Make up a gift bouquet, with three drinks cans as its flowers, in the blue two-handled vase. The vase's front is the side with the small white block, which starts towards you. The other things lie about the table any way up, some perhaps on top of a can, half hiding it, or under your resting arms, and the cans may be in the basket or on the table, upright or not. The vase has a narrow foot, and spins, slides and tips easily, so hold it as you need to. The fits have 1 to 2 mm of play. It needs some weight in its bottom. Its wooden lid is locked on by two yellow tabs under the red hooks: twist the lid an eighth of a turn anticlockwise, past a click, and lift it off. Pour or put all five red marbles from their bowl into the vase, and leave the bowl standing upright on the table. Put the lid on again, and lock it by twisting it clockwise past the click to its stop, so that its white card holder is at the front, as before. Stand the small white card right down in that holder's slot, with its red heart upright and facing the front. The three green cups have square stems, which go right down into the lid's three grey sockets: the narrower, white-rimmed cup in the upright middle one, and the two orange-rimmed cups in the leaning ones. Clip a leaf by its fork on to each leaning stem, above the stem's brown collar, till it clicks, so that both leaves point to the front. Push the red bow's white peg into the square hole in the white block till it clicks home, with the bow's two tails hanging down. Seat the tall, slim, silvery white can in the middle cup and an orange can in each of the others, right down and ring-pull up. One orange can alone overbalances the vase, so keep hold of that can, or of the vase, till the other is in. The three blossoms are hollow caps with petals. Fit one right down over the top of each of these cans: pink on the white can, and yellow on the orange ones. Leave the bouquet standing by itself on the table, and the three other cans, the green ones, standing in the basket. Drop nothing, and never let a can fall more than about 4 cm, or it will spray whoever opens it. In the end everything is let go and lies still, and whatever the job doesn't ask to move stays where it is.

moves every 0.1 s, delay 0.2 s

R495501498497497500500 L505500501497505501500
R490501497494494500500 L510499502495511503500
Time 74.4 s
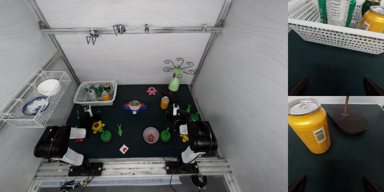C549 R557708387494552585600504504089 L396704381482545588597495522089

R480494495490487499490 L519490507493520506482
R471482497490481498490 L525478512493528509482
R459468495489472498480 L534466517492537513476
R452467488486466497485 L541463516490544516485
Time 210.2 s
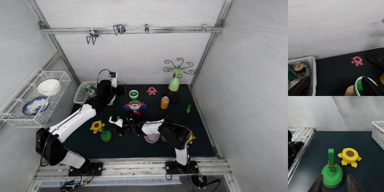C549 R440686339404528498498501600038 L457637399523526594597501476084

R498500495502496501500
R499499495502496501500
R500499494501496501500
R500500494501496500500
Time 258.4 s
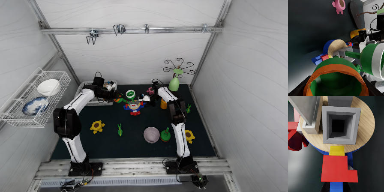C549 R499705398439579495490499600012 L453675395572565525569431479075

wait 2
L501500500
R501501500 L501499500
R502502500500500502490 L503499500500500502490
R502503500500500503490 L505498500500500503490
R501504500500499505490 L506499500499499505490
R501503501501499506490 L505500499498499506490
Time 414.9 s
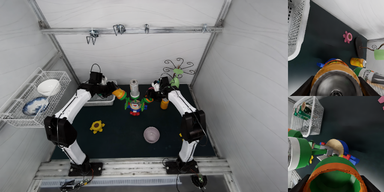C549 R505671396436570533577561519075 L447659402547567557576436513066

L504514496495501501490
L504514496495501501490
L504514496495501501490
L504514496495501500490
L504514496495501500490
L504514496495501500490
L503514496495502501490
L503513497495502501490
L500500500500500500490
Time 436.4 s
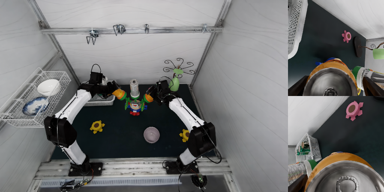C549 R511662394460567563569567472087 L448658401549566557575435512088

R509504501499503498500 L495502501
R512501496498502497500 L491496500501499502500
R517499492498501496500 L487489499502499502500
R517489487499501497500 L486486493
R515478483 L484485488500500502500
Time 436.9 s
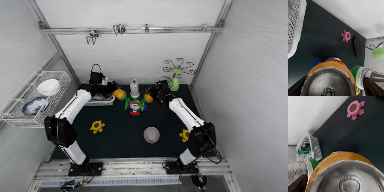C549 R512662394461568563569566470087 L448658401549566557575435512088

R514469478502499498500 L482483482
R514465475504499498500 L482480478
R516465476505498497500 L484479479500501501500
R517468477506497496500 L485479481501501501500
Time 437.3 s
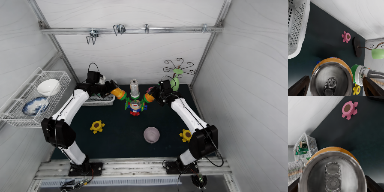C549 R516658390463569562569565469087 L444654399547566558575435512088

R521476479507495492500 L489484484
R524482479508492489500 L491489486
R527487478510488484500 L493495489
R528494476511485481500 L495497492
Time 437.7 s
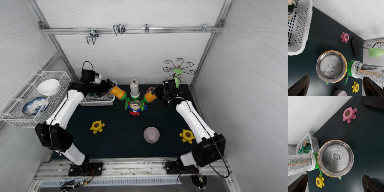C549 R522651386465566566572564475088 L441648395547565560575435511088

R529508474510480478500 L495497493
R529518472509475477500 L496497494
R525535477507472478500 L498501495498500501500
R518546481505469480500 L500505496
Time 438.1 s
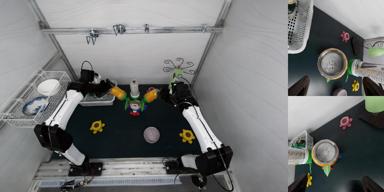C549 R532652380468566568585552490088 L441648394547566559575435512088

R507556492503469484500 L501505497
R501557502504470488500 L500504497
R495556517506473492500 L500504497
R494556527507476494500 L499504498
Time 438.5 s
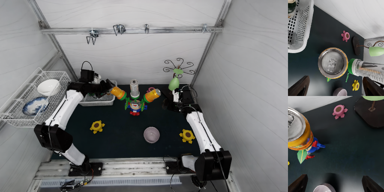C549 R539671375464573558592537511088 L441649394547566558575435512088

R492548538510480494500 L500504497
R492541546513483495500 L500505497
R491531554517488494500 L500505498
R490526558518491494500 L498504498
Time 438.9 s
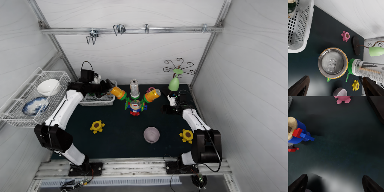C549 R538692384458576550591532527088 L441649394547566558575435512088

R489518562520494494500 L498503499
R487510566522496493500 L499503499
R487500569524499493500 L499502499
R487495569525501494500
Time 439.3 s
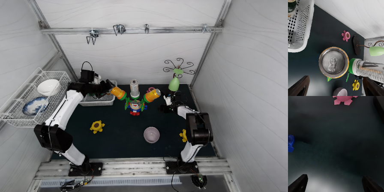C549 R536706399459573555590525535088 L440649394547566558575436512088

R487491566525503495500
R486491563524504496500
R485488560524506497500
R483486558524507498500
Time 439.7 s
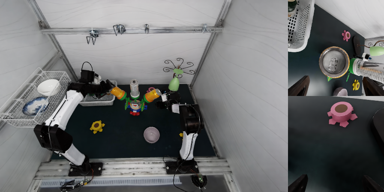C549 R531710417463563569592512538088 L440649394547566558576436512088

R483486553523508499500
R483487550521508500500
R485490543517506501500
R486492538513504501500
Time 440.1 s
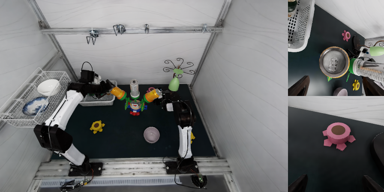C549 R525711433468550581594503535088 L440649394547566558576436512088

R490493530510503501500
R492495525507503501500
R493496518505502501500
R494497513503501501500
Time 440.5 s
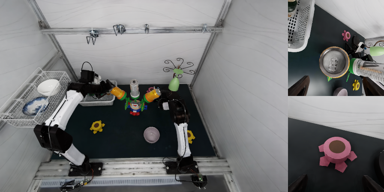C549 R522712442471542586595500532088 L440649394547566558576436512088

R496497508
R497497505
R497498504
R497498503
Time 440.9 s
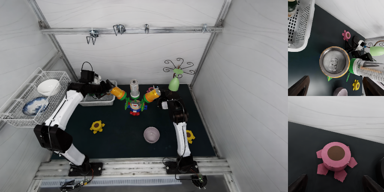C549 R521711445471540587595499532088 L440649394547567558576436513088

R497498503
R497499502
R497499502
R498499501
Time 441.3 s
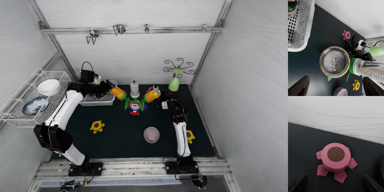C549 R521711445471540587595499532088 L440649394547567558576436513088

hold
R501498501
hold
hold
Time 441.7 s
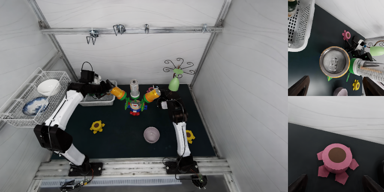C549 R520711446471540587595500532088 L440649394547567558576436513088

hold
R500500503
R499501506
R497506513
R496512516
R496517518
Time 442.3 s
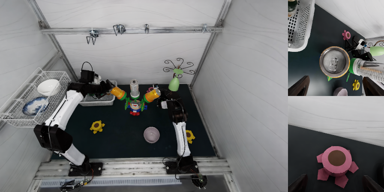C549 R519710448471537588595499532088 L440649394547567558576436513088

R496519515496501499500
R496517512495501499500
R497514506495501499500
R497512505496500500500
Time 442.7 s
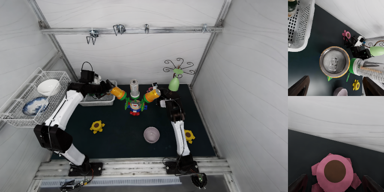C549 R518712455471536589595499531088 L440649394547567558576436513088

R497511504496500500500
R497512505497500500500
R497512504497500499500
R498512503497500499500
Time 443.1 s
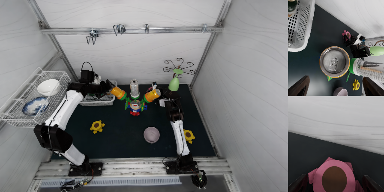C549 R517713458472535589595499531088 L440649394547567558576436513088

R498511502496500499500
R497511502496500499500
R498510500496499499500
R498511498496499499500
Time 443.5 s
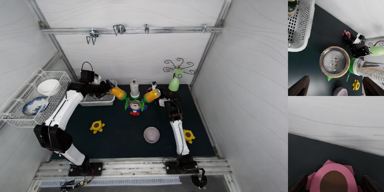C549 R517714460472534590595499530088 L440649394547567558576436513088

R499512497496499499500
R499511497496499499500
R499511497496499499500
R499509497496499499500
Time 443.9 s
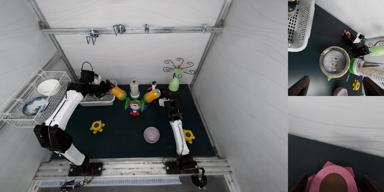C549 R517714461472535589595499530088 L440649394547567558576436513088

R499507497497500499460
R499505498498500499460
R499503499499500500460
R499503499499500500460
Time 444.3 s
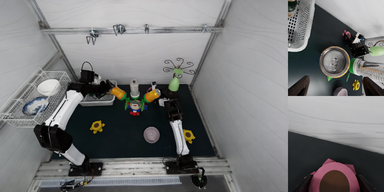C549 R517715460472537589595500531066 L440649394547567558576436513088

R499503499499500500460
R499503499499500500460
R499503499
R499503499
